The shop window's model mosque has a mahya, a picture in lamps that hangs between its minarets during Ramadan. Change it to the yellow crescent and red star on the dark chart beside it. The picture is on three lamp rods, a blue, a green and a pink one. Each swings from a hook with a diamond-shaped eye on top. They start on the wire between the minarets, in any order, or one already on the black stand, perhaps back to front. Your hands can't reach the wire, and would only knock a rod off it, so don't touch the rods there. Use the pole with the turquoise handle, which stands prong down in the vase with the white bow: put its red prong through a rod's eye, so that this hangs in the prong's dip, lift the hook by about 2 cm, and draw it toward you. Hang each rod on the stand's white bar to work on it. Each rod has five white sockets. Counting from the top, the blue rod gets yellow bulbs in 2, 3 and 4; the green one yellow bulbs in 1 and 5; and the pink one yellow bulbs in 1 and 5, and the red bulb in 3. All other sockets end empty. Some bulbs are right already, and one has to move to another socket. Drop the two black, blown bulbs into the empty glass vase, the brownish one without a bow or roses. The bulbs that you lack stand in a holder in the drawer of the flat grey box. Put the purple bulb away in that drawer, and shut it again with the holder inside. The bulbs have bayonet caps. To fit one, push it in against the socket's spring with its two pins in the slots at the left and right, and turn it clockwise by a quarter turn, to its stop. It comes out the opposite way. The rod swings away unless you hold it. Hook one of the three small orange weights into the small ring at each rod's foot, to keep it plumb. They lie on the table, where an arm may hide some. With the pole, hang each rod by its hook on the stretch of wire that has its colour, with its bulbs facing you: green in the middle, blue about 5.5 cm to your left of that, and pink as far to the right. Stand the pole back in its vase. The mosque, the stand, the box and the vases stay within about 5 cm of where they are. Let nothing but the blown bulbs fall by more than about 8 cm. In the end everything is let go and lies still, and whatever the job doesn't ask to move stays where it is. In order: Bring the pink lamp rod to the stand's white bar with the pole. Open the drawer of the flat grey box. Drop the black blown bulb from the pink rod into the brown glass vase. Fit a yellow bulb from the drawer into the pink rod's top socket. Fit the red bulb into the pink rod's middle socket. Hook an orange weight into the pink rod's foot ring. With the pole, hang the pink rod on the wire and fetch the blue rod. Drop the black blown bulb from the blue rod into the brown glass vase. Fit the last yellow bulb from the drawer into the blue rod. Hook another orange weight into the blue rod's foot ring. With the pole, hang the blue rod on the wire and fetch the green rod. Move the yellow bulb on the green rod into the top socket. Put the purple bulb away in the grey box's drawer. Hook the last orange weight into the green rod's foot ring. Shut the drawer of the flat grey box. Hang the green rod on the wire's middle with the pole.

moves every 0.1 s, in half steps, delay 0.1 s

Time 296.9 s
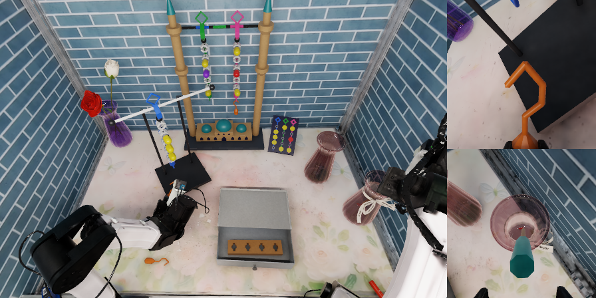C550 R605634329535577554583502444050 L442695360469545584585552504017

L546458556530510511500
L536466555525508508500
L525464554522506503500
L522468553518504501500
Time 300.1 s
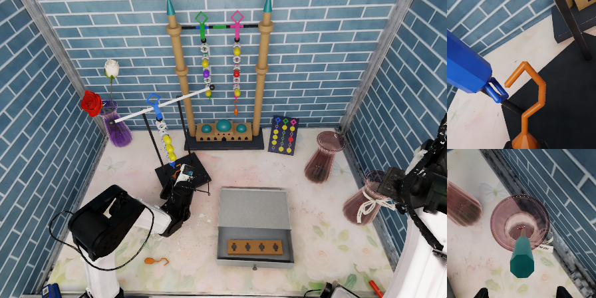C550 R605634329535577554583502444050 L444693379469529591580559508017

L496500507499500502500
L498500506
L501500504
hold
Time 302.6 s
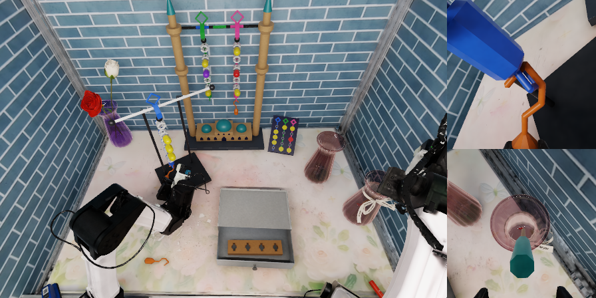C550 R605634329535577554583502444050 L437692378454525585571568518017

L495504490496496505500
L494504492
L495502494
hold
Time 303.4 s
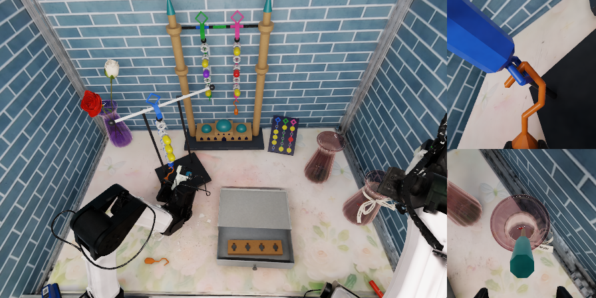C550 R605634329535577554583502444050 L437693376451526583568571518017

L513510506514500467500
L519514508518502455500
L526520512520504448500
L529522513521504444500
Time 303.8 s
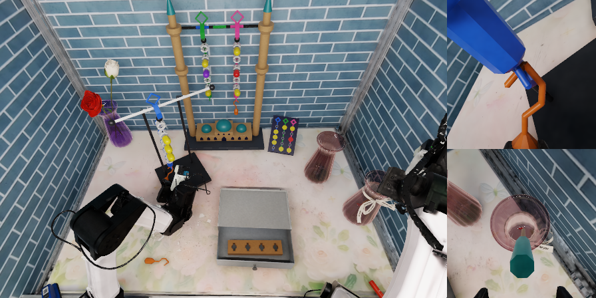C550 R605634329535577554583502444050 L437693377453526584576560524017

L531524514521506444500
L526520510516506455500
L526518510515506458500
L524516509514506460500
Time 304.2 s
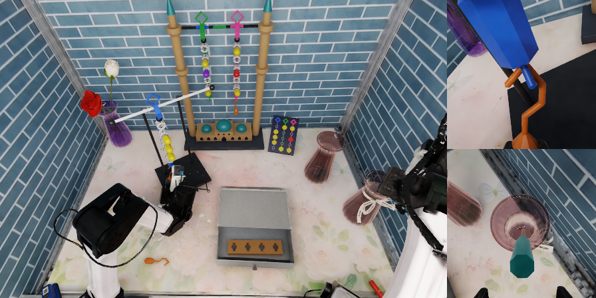C550 R605634329535577554583502444050 L440695378459528587588538529017

L524516509514506460500
L524518509514506462500
L525520508512506466500
L519518506508506475500
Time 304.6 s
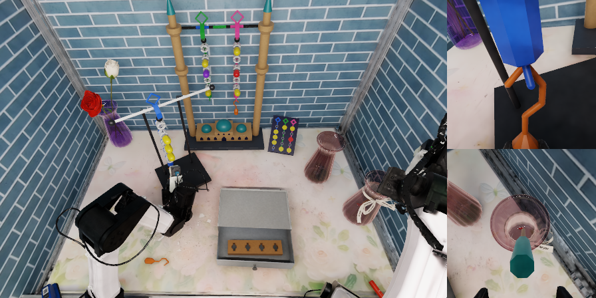C550 R605634329535577554583502444050 L442696379463529588593521532017

L516514503505506485500
L511508503503506490500
L510508503502506494500
L510510503499508496500
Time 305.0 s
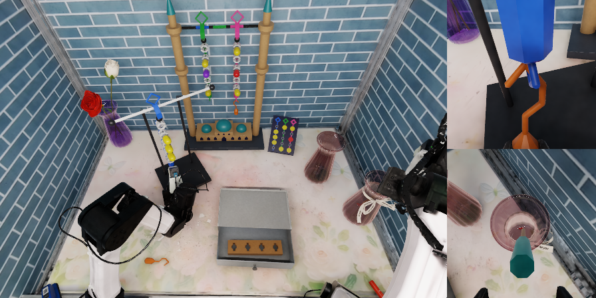C550 R605634329535577554583502444050 L443697379465529589594513533017

L510510501499508498500
L508510500499506498500
L504508501
L502504501
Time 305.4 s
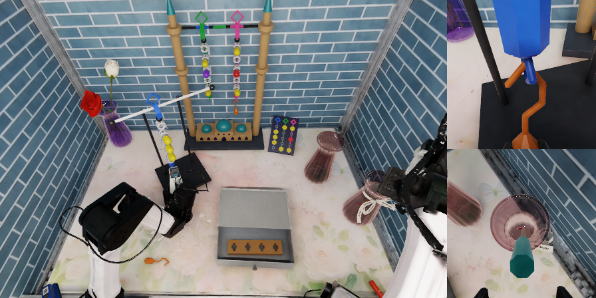C550 R605634329535577554583502444050 L444698379468529590595512530017

hold
hold
hold
hold
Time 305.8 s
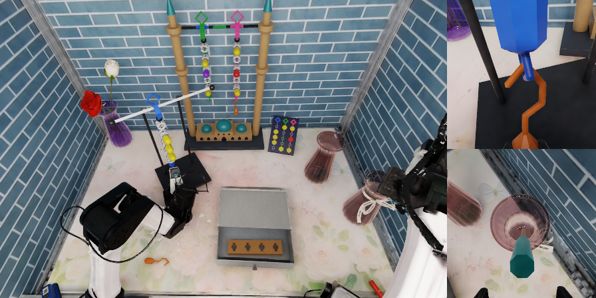C550 R605634329535577554583502444050 L445698379469529590595511529017

L498500499499498502528
L498500499499500502528
L498500499499500502517
hold
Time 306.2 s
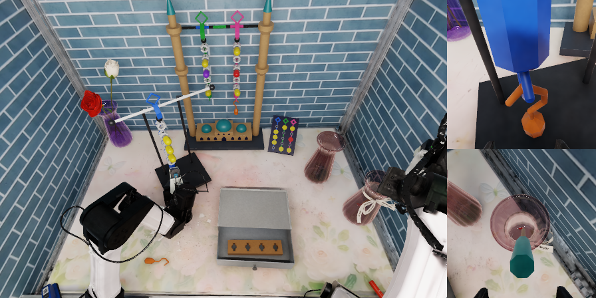C550 R605634329535577554583502444050 L445698379469529590595511529044

hold
hold
L499498477499496502500
L498496458497492503500
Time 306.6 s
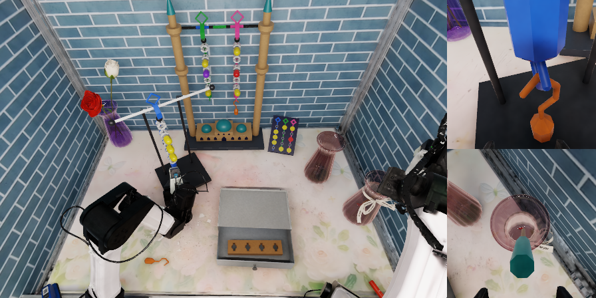C550 R605634329535577554583502444050 L445698379469530590595511529044

L500492452497490503500
L504478459502492501500
L503468470505494497500
L502472471505494497500
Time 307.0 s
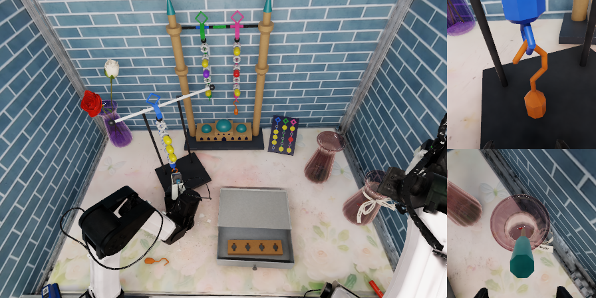C550 R605634329535577554583502444050 L446699373468531590595514529044

L503474476
L504476480502496499500
L501478482
L500480481502498499500
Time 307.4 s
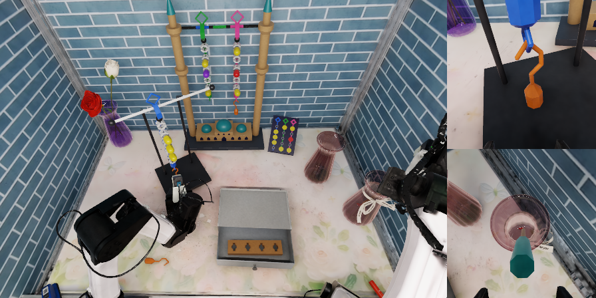C550 R605634329535577554583502444050 L448697370469530590595513529044

L501480482
L503480484
L501480490
L498482493
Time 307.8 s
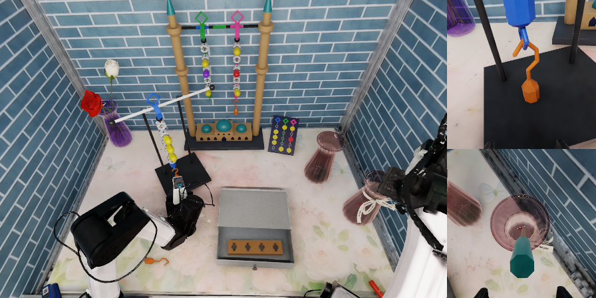C550 R605634329535577554583502444050 L449696368470530590595513528044

L495484496
L495482496
L495482496
L497484497
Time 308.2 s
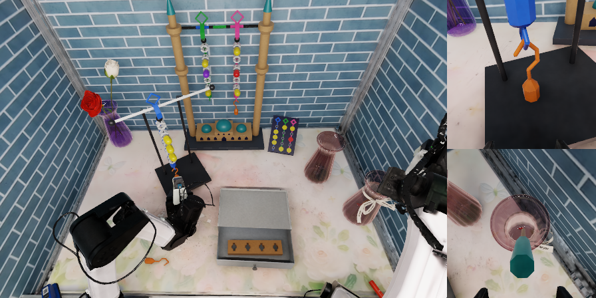C550 R605634329535577554583502444050 L449696367469530590595513528044

L498492499
hold
hold
hold
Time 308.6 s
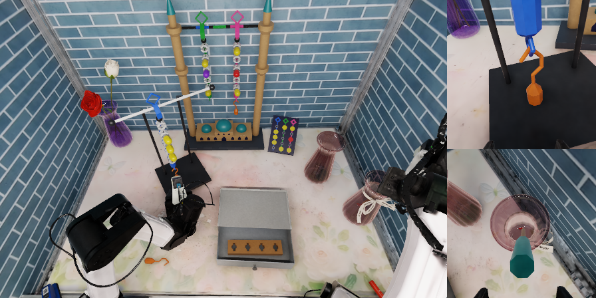C550 R605634329535577554583502444050 L449694367468529590595512530044

hold
R509508511501500498500 L481484486503516497500
R520518525504500495500 L463468472504532495500
R519520527504500495500 L466466473504534493500
R519524527 L472452481507540490500
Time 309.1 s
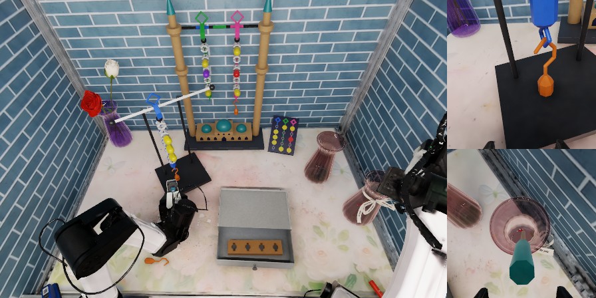C550 R606636330535576555583502444050 L443693362473531591596513525044

R519524527 L483450480510550488500
R516520522 L488464478506546494500
R516524522 L487458475509550492500
R518522522 L492454472509558492500
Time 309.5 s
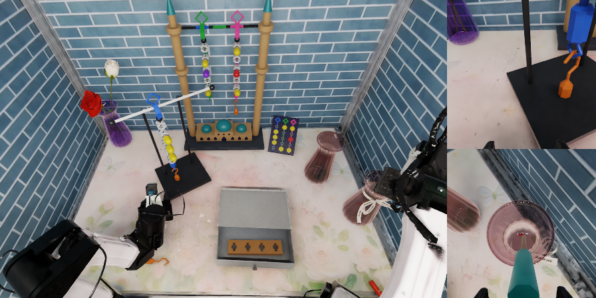C550 R607640333535575555583502444050 L434687358487529595599507511044

R517520520 L494464471506552495500
R514526517496502499500 L493464467505556497500
R512532514494502500500 L500476460500562500500
R510530509493502502500 L500492458497556503500
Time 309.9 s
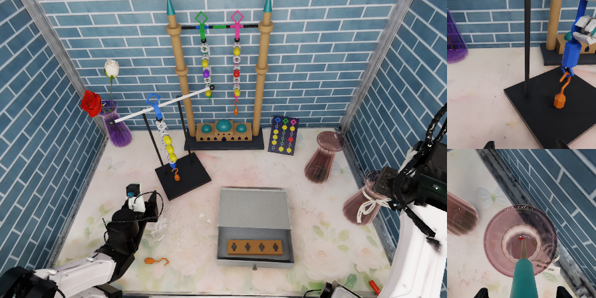C550 R609643336535576555583502444050 L427677355505522597600501495044

R509522505 L504494459498564501500
R508510502 L510498459498574501500
R506506500501502498460 L500502473501576498510
R504506499500502500460 L515488486510584495510
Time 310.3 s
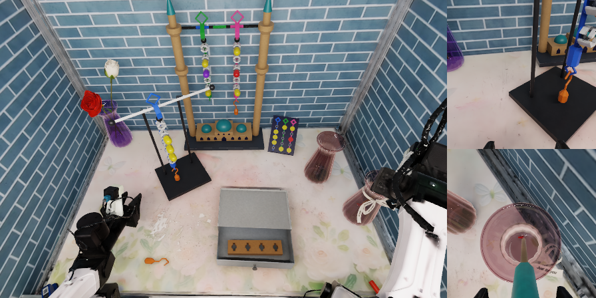C550 R609646337535577554583501444041 L416674351519522596598499480046

R504506499500502500469 L530474511521590494506
R502504499500502500481 L527458529535588494500
R501504498500500500481 L516438538549582496500
R501504498500500500481 L507432538555576498500
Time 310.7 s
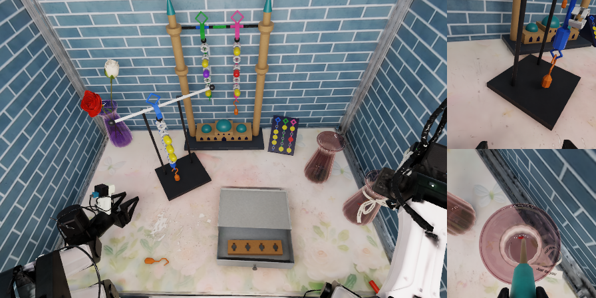C550 R610646337535577554583501444019 L413680355549522584587485453054

R501504498 L497444539550568501500
R499504498 L489468536540562500500
R488488486493500502490 L495480517529548500500
R478472475490498505490 L505488497520536502500
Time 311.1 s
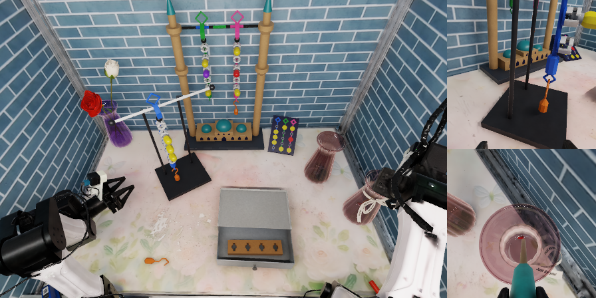C550 R610646337535576554583501444019 L409676366569505572572491431054

R476448470491498503490 L515486479515526505500
R477430472495498503490 L512488481511518503500
R478422475498498499490 L507496485508514502500
R479422479501498498490 L506502487505512504500
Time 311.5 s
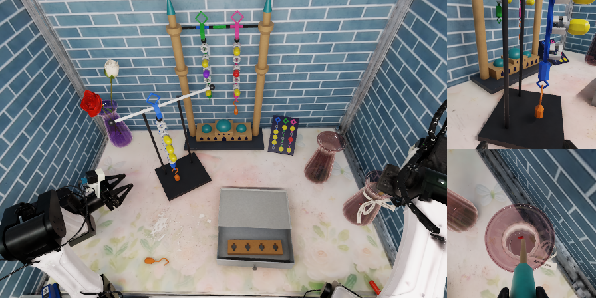C550 R608639334535577553583501444019 L410674366575501566566496425054

R478422477506498495490 L503504489503510503500
R475422473509498492490 L502504492501508502500
R471422464513498491490 L502504494
R466416454519498487490 L501506498
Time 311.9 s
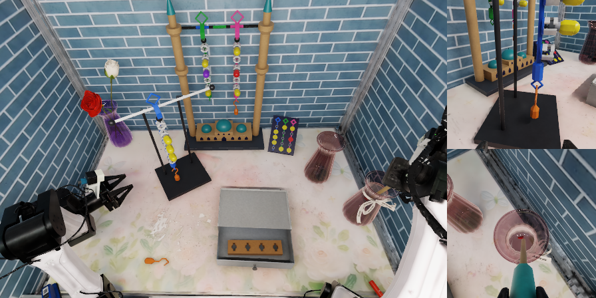C550 R606628332536575555583500444019 L411674365578500563563498422054

R466404454526498483490 L500506500
R467394458529496480490 L498506501
R477412474526496485490 L498504501
R481412486526494483490
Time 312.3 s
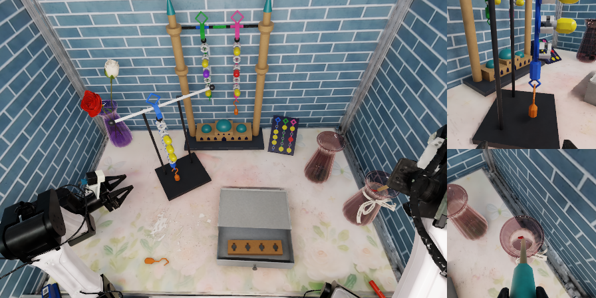C550 R602616326542565563583500445019 L411674364579501562562498421054

R481410492528492483490
R482402497533492481490
R478388496544488474490
R476384497551486470490
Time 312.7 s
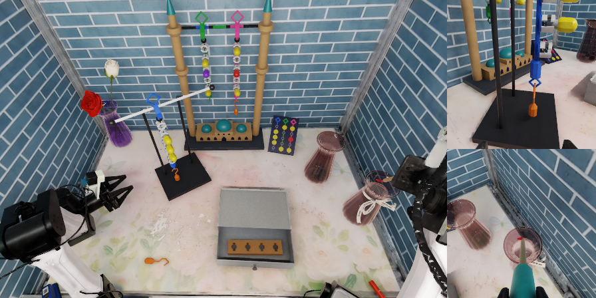C550 R600608324544558569584501446019 L411674364579501562562497421054

R476392503555482464490
R480408511553480462490
R486436519541478460490
R489444522534478458490
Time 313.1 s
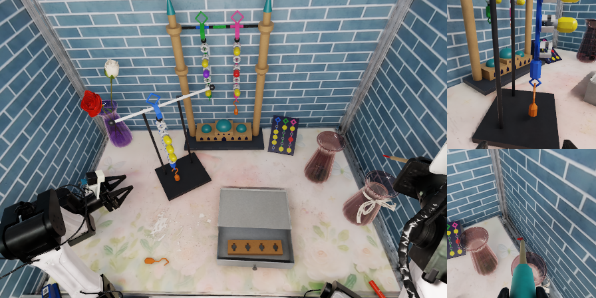C550 R597599322546536581587501450019 L411674364579501562562497421054

R486448533522472454490
R478446537515470450490
R468440543512466447490
R462440543510464447490
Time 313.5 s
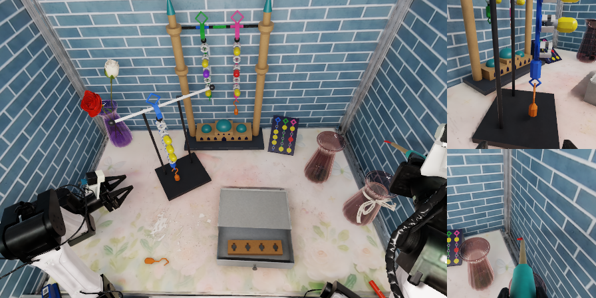C550 R596599327542525588591489460019 L411674364579501562562497421054

R456440543509464444490
R457444544508464446490
R455450545508466446490
R457454544508468446490
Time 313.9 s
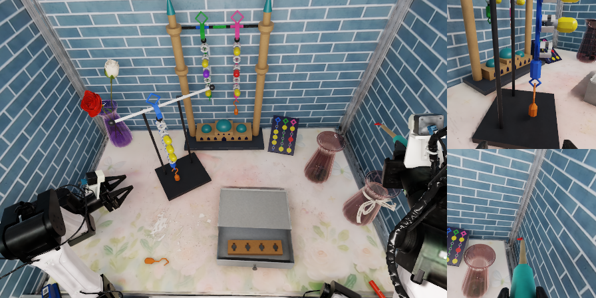C550 R590595333529517594592468477019 L411674364579501562562497421054

R452454542510468447490
R453452538512468445490
R450452535514468446490
R448452534514468446490
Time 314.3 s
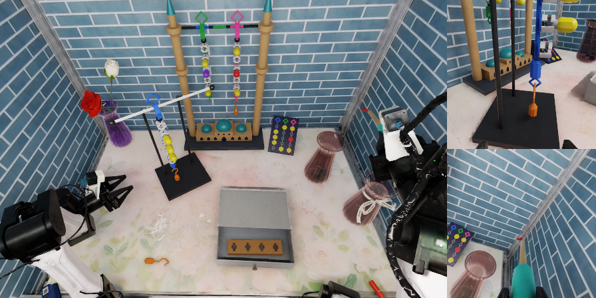C550 R583594340517513598585448492019 L411674364579501562562497421054

R442452533516468446490
R441452530519468445490
R438454525523470446490
R439454523523470446490
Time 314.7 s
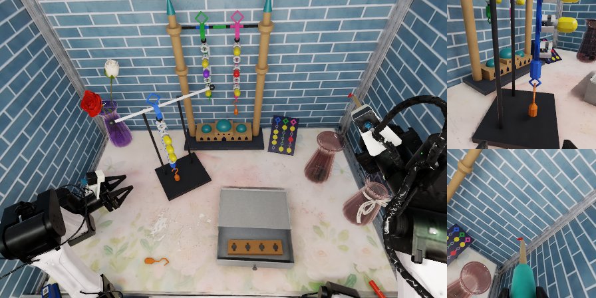C550 R575593346503509600572430504019 L411674364579501562562497421054

R435454520524472449490
R435452520526472449490
R433452515530472451490
R433452513532474451490
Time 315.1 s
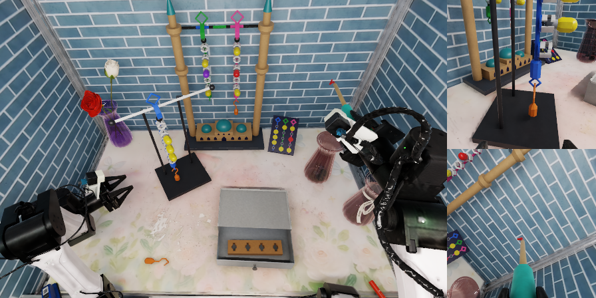C550 R566592351489505599553416511019 L411674364579501562562497421054

R432454511532474451490
R431454508534474452490
R430454504535474452490
R429456501537474453490
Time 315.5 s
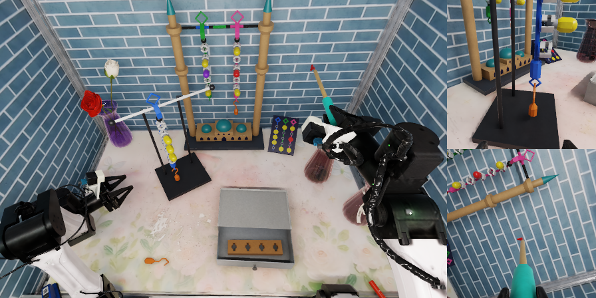C550 R555590354475501597531405509019 L411674364579501562562497421054

R431454500538476457490
R435454499539480460490
R432454504537486467490
R428454509535488473490
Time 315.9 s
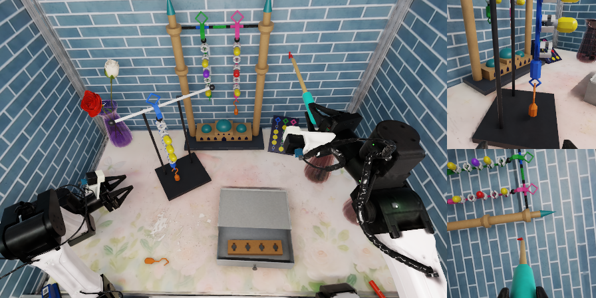C550 R544589355462496592511401501019 L411674364579501562562497421054

R425454519530492484490
R429456527526496491490
R435454528524498497490
R437446527523498501490
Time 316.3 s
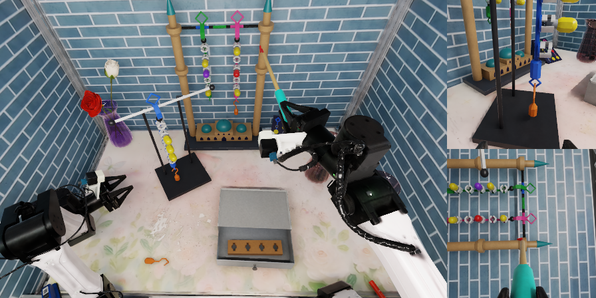C550 R529591359452495588501400495019 L411674364579501562562498421054

R440434526524498503490
R437426523523498507490
R454426513523500507490
R454432515520498508490
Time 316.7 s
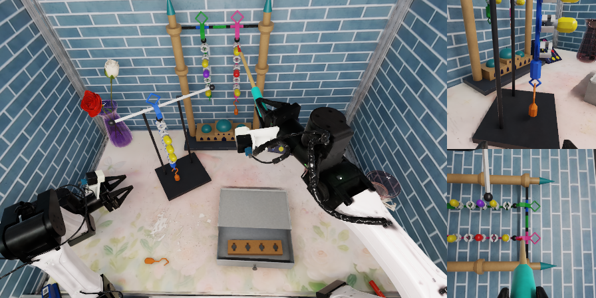C550 R516592365449496586499400494019 L411674364579501562562498421054

R449434518519498508490
R434436524519494508490
R449440516519496508490
R459442519517496507490
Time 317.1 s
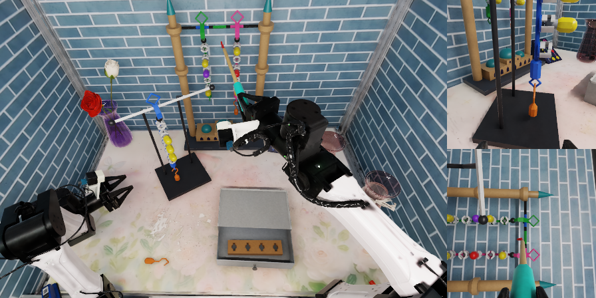C550 R506592370445495584499400494019 L411674364579501562562498421054

R468438517518498510490
R468430517518496510490
R471438514516496509490
R481442513516498509490
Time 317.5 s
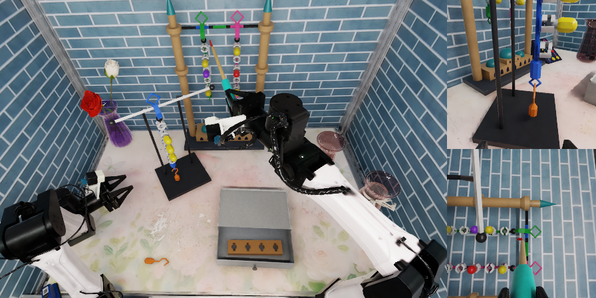C550 R499592375444495583498400493019 L411674364579501562562498421054

R488442511516498509490
R491442508516500509490
R493438508516500509490
R496438507516500509490
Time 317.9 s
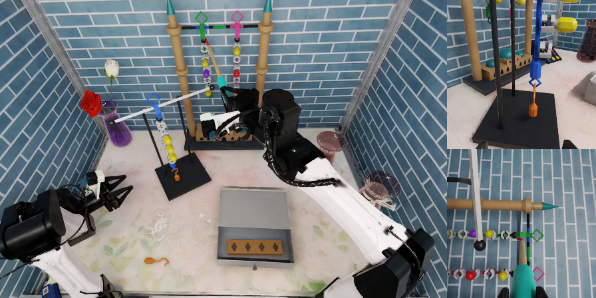C550 R497593378444496582498400494019 L411674364579501562562498421054

R498440508516500509490
R499442504516500509490
R501444502516500509490
R502442501516500509490
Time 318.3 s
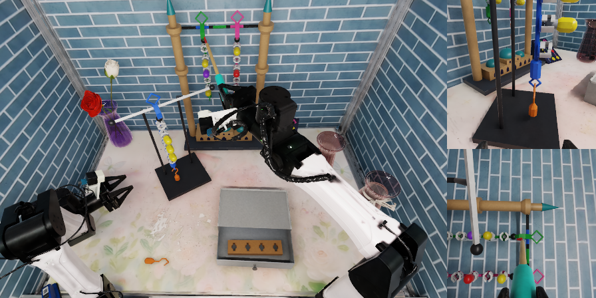C550 R496592380444495582499400493019 L411674364579501562562498421054

R502440499516500509490
R504438495516500509490
R504440493516500509490
R504442493517500507490
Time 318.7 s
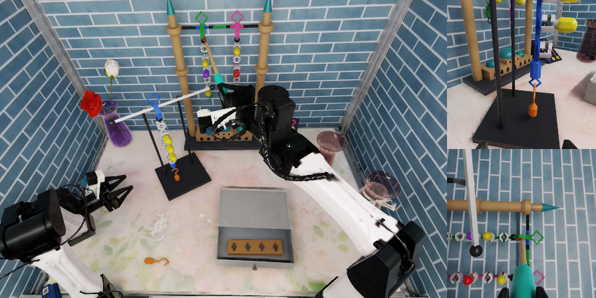C550 R495592381444495582499400493019 L411674364579501562562498421054

R504442493517500507490
R504448493515500507490
R501466496509498505490
R501488498
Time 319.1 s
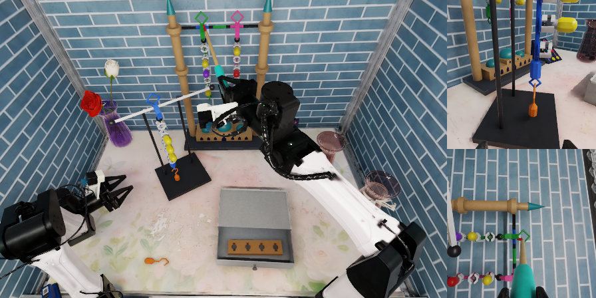C550 R496586380444488582502401487019 L411674364579501562562498421054

hold
R498508501
R498508501
R498508501
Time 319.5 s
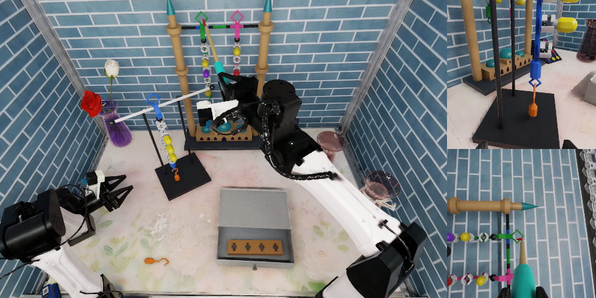C550 R496584380444487582503401486019 L411674364579501562562498421054

R499508502
R499506502
R499506502
R501506502
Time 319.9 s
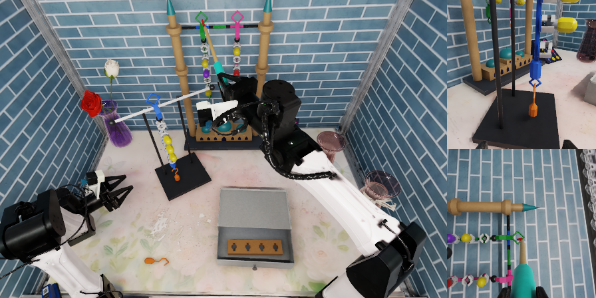C550 R495584380443487581503401486019 L411674364579501562562498421054

R501506502
R501506502
R500506500
R500504500
R500504500
R498506506
R497506511
R495506515
R495502517500502500490
R496492513
R497482510
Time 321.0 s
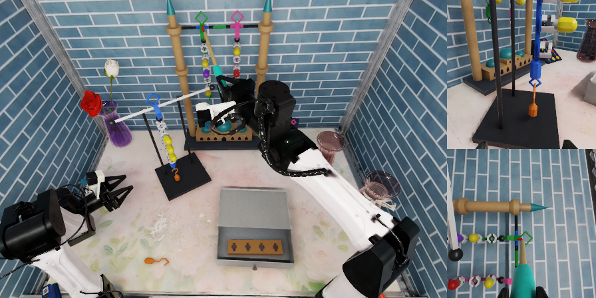C550 R494588383444490582501401488019 L411674364579501562562498421054

R499478502
R502478499
R503482497
R503480497
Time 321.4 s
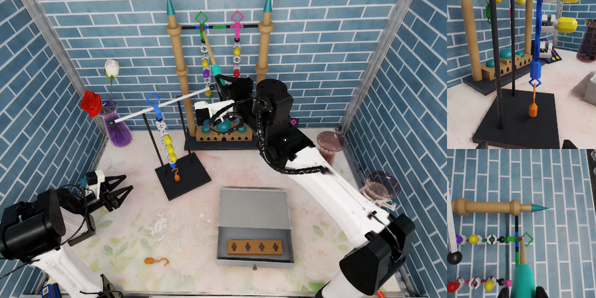C550 R494588384444490582501401488019 L411674364579501562562498421054

R503482497
R503482497
R503484497
R502488499
R501492498
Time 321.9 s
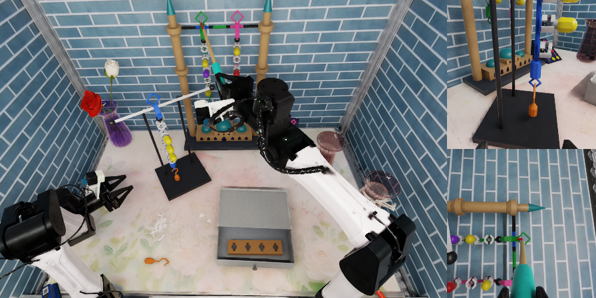C550 R494586384444488582502401487019 L411674364579501562562498421054

R500496500
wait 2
R498496506
R497496511
R495498515
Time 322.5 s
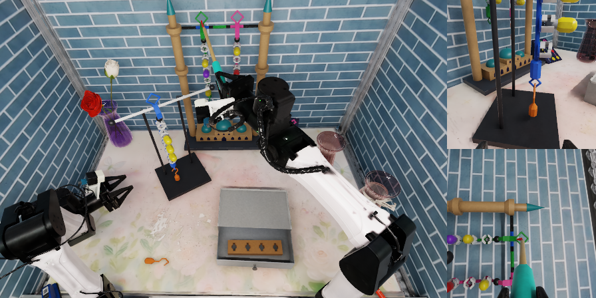C550 R494585384444488582502401486019 L411674364579501562562498421054

R496502520
R494504519500502500490
R494504519
R492504519
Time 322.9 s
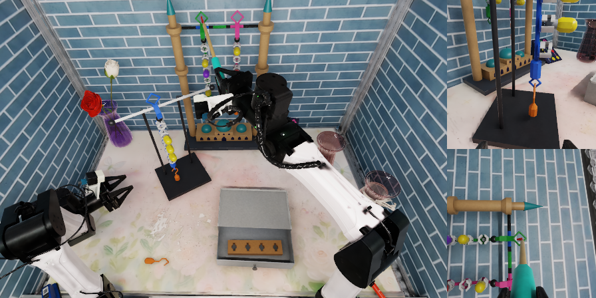C550 R493585387444487582502401486019 L411674364579501562562498421054

R494500519
R498500514
R500504508
R499506504
